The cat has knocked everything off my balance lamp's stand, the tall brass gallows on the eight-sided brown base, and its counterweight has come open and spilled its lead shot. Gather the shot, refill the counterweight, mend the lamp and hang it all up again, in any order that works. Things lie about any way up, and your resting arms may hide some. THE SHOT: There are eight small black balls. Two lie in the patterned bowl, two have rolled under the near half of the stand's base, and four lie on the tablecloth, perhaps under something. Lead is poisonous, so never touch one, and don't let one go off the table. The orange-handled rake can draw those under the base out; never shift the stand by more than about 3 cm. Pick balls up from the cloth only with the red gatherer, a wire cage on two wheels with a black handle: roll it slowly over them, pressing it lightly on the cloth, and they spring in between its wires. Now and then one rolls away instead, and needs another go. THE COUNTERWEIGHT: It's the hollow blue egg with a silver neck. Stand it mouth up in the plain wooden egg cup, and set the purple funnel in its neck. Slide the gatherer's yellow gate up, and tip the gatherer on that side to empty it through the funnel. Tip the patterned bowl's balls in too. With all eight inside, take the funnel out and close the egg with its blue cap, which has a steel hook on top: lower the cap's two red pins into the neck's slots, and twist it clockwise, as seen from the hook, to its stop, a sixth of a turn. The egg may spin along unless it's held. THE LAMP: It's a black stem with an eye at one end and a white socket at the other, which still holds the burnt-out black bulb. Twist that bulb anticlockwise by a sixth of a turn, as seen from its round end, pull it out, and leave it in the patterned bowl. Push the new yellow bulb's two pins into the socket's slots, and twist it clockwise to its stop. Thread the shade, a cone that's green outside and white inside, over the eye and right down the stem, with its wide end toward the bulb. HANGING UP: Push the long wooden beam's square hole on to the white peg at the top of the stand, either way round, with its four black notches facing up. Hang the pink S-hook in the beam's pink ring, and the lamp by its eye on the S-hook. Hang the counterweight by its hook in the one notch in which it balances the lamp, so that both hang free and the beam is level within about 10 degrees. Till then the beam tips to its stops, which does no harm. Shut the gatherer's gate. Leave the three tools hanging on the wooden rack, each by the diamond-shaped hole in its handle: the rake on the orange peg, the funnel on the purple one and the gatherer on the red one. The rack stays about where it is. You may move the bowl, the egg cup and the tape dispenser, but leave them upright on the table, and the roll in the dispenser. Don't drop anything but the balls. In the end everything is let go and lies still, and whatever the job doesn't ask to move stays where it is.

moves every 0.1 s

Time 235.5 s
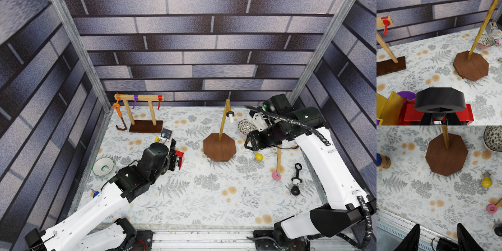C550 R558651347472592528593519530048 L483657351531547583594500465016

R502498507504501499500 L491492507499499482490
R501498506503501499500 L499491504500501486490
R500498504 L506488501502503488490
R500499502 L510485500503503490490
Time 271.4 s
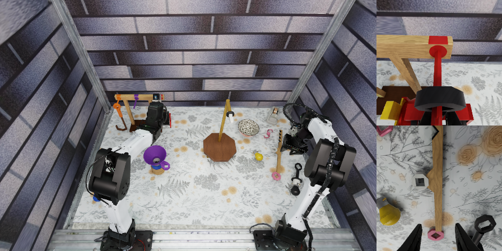C550 R621705370488599505593512465044 L465674416501543590600499499016

L500503507
L500507505
L500506503
L500503502
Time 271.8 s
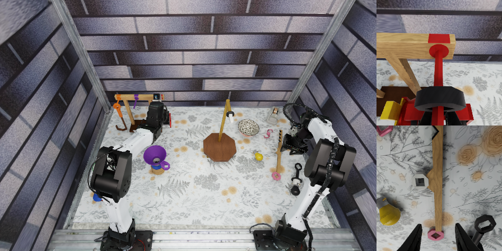C550 R621705370488599505593512465044 L465676417501544590600500500016

L500500502501502500540
L501499502501502500540
L501499501500502500530
L500504499
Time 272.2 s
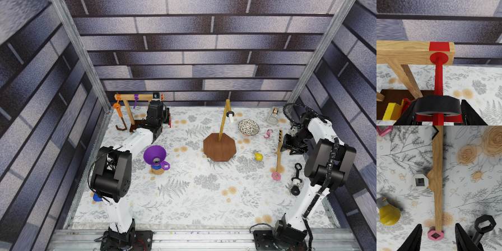C550 R621705370488599505593512465044 L465674418501541591600499500055

L500507498
L500507498
L501507497
L500507497
